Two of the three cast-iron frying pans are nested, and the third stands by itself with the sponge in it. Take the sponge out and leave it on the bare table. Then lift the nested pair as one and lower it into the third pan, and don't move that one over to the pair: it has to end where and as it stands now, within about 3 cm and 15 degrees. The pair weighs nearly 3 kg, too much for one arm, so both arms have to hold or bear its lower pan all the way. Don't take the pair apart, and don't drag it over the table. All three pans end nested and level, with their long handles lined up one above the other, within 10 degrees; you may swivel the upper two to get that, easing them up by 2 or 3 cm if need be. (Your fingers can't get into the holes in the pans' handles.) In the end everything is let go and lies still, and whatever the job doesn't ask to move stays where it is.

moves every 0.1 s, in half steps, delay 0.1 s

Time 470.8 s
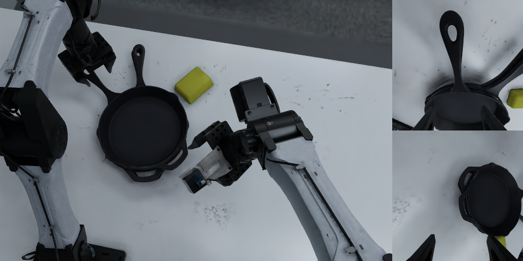C570 R501668294440580505447456572065 L441675346502599489577506563055

R449604544522476478489 L492528522559478526490
R452606541519482482495 L488534545563478525494
R461594529514492489495 L482538560552480517494
R467588518509496492500 L480538560539484511500
R472574511505500495500 L484522556530488507500
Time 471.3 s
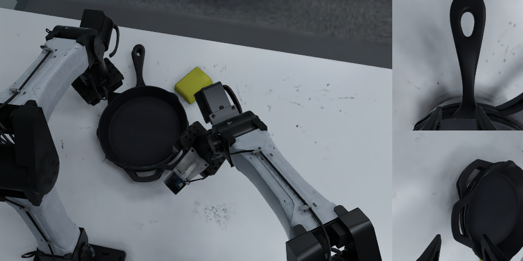C570 R492683299447585506434454559051 L441687343488599508573503568042

R477566508 L483524544523490504500
R487548504 L486518525513492504500
R494536499 L488510514509492503500
R499530496 L490500510507494503500
R501530494495502495500 L489498508507492503500
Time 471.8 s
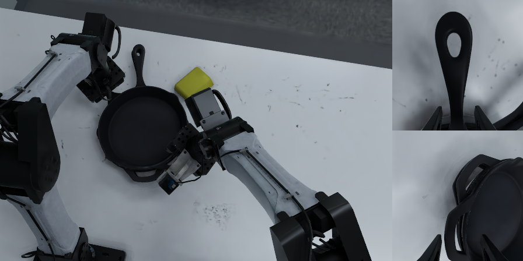C570 R488688302447584509434452558050 L440691348487598516572498569041

R501530492495500495500 L489498506505494503500
R500530490495500495500 L489498506505494503500
R500530490495500495500 L489498504505494503500
R501530492495500495500 L489498504505494503500
R501530492495500495500 L489498504505494503500
R500530490495500495500 L489498504505494503500
R500530490495500495500 L489498504505494503500
R500530490495500495500 L491500504504494501500
R501530492495500495500 L494498501
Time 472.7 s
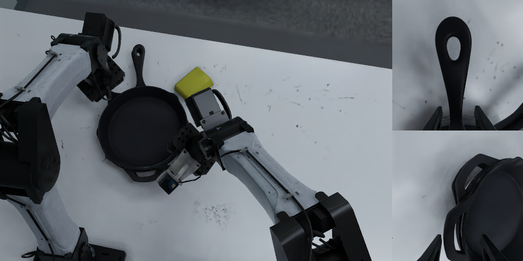C570 R488688302447584509434452558050 L440691348486598517572498570041

R500530490495500495500 L496498503
R502528489495500495500 L496496503
R501524492495500495500 L498496500
R501524492495500497500 L498496500
R501524492 L498496500
R501522492 L498496500
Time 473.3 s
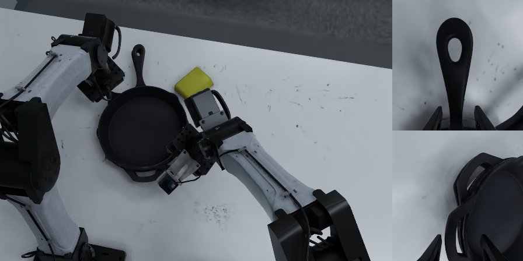C570 R488689302448585509433453558050 L440691349486597518571497570041

R501520492 L498496500
R501522492 L498496500
R501520492 L498496500
R501516492 L498496500
R501514492 L498496500
R501514492 L498496500
R501514492 L498496500
R501514492 L498496500
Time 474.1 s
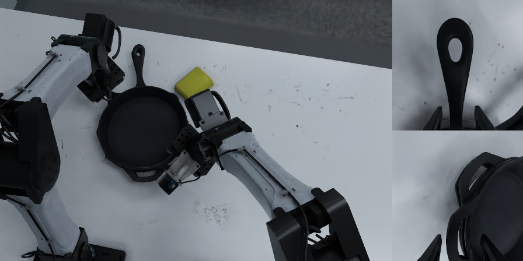C570 R488690301448585508433454558050 L440691349486597518571497571041

R501512494 L498496500
R500510498 L498496500
R500510498 L498496500
R500508498
R500506498
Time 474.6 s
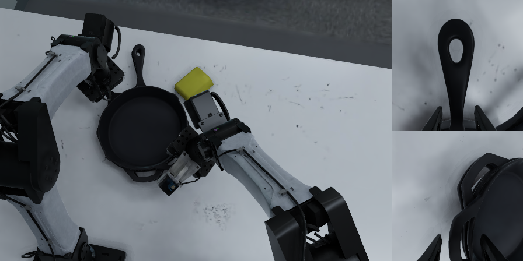C570 R488691301448585507433454558050 L439691349486597518570497571041

R500506498
R500506498
R495512495
R492520491
R493518493500502498460 L500498500500500500460
R497514496500502498460 L500498500500500500460
R500508500500502498468 L502500500500500500483
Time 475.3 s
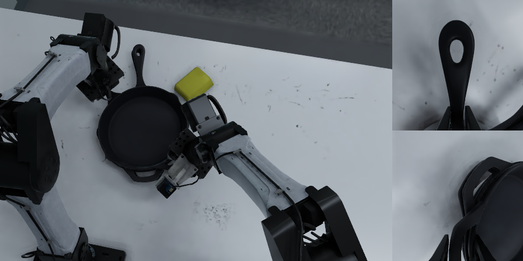C570 R487692300448585508434453559029 L439691348486597518570497571016

R503510495499500496472 L502500500500500500485
R503510495499500496472 L502500500500500500485
R503510495499500496472 L502500500500500500485
R497488507504498501490 L502484514508500501490
R491468518510498508490 L503468526514500501490
R486446523508496513490 L502446532515500503490
R482424526507496519490 L501426538516500507490
R482412524504496522490 L498416535512500510490
R479406520502494522490 L498410535508500513490
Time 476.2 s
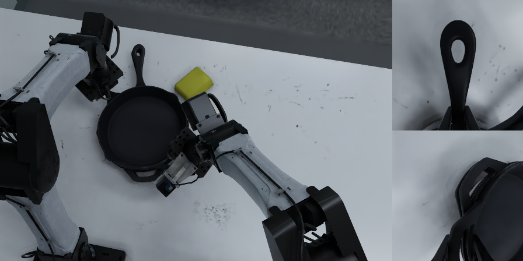C570 R486690301446584507434453558029 L438688349484597517569499572016

R475418510502504520490 L509428541510508508490
R471432497501514518490 L522448543507518507490
R463444486501528516490 L539464548509532504490
R456446483501540516490 L553468556509542504490
R447444487505550515490 L567462565513552502490
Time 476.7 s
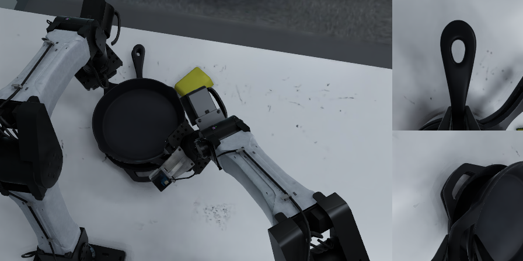C570 R483685300444582510442452565029 L440683352482597516576503565016

R440442496509556517490 L576454574516558501490
R436442503511560516490 L584452574518560501490
R432442506511560516490 L588452570520560500490
R435442512511558518490 L588454561520558500490
R435442514511556518490 L589454555520556500490
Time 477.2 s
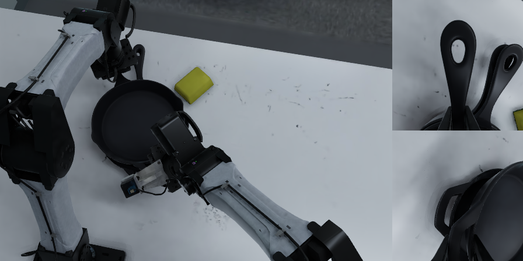C570 R475685296449582526464453581029 L450683358488597520592503539016

R445442520511550518490 L586452550520550500490
R450442525514546520490 L582450548520544500490
R461452529513532518490 L559462544520530498490
R465462533513520518490 L540472542520518498490
R471476532511510516490 L523488539516510499490
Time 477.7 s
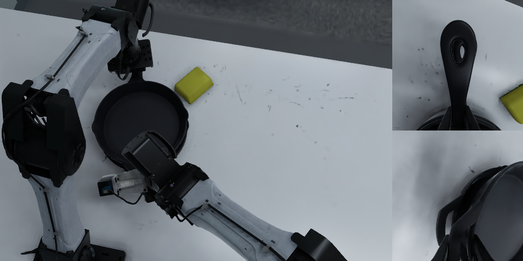C570 R470685294458583538486453587029 L461683361494597522599503515016

R476488527511506514490 L518502533514506498490
R487498517506506509490 L516516522508506499490
R496506509503504506490 L514524512502506500490
R501506504500504502490 L513522504498504500490
R504508501500504498490 L510520500496504503490
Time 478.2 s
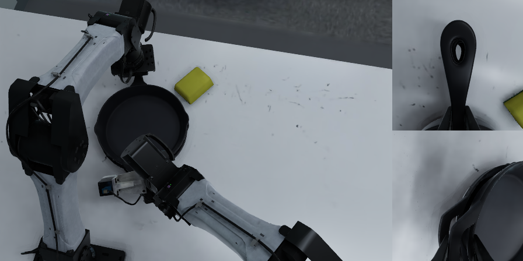C570 R469689293459583536487455588029 L462689361494598520599503513016

R503502504500502500525 L511508504500504502536
R503502504500502500525 L509508504500504502536
R503502504500502500522 L511508504500504500528
R509512494 L513508504
R509514494495502497500 L513508504
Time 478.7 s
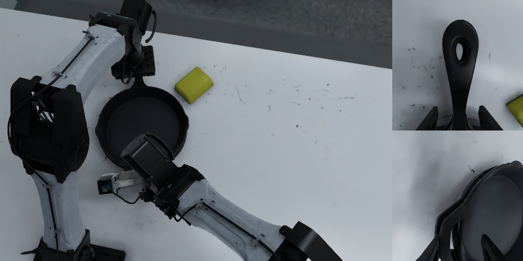C570 R469688295458582539488452587052 L461689361493598520599504514051

R509514494 L513508504
R509514494495502497500 L513508504
R516498487 L511518506
R523482482 L508528509502500498500
R543454468497500494507 L506542511
R559424465500500498506 L502558512
R581400465504502501507 L502550510498502498494
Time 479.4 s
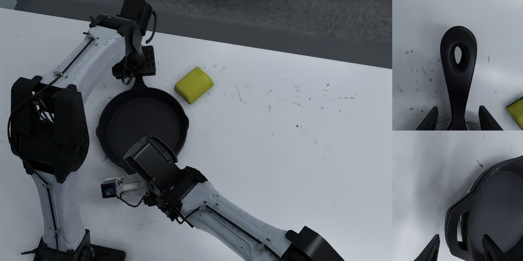C570 R473685290460585536487456589058 L461691362494597522599503514051

R601404464 L503544508496502501494
R619428460500500498506 L506536501
R624446457 L506530499
R599462460495494497500 L504530499
R575472464495492497500 L504530499
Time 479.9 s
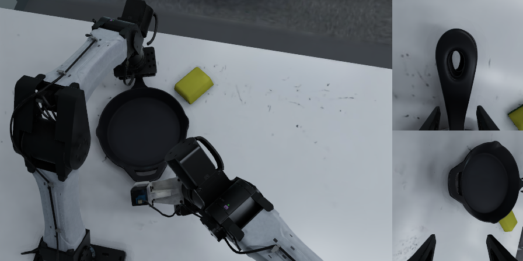C570 R494668285460582540491453588065 L462693363494597523599503514046

R540486473498492498500 L504530499
R519496480498492498500 L504530497
R508498488 L502530500
R503494495 L504530497
R502492500 L504530497
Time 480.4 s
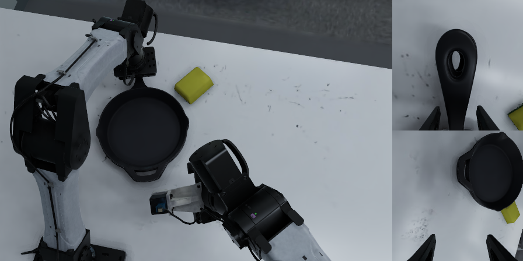C570 R499667282460584537487455589065 L462693363494597523599503514046

R502492500 L504530497
R502492502 L504530497
R502492502 L504530497
R502492502 L502526498
R502492502 L502522498
